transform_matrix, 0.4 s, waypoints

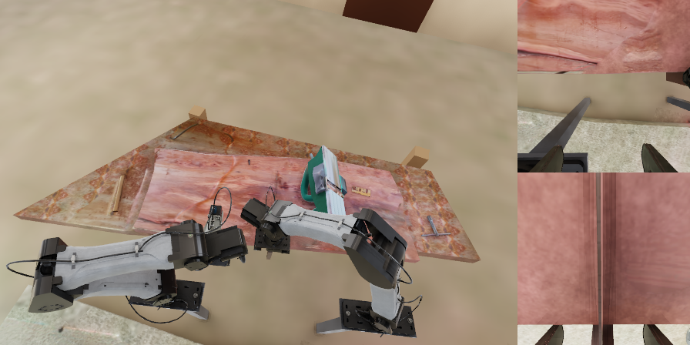R 170 13 6, -1 1 -100, 0 -100 -1, 62. L 114 175 123, 36 1 -93, -1 -100 -1, 61. Camera -98 45 872, 54 4 -84, 10 -99 2
right matrix: 1.000 -0.002 -0.014 0.170 -0.002 -1.000 0.010 0.013 -0.014 -0.010 -1.000 0.006; gripper: 0.062
left matrix: 0.931 -0.005 0.364 0.114 -0.010 -1.000 0.010 0.175 0.364 -0.013 -0.931 0.123; gripper: 0.061

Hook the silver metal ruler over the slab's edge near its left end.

right matrix: 1.000 -0.001 0.012 0.160 -0.001 -1.000 0.009 0.005 0.012 -0.009 -1.000 0.066
left matrix: 0.931 -0.006 0.364 0.114 -0.010 -1.000 0.010 0.175 0.364 -0.013 -0.931 0.123; gripper: 0.062
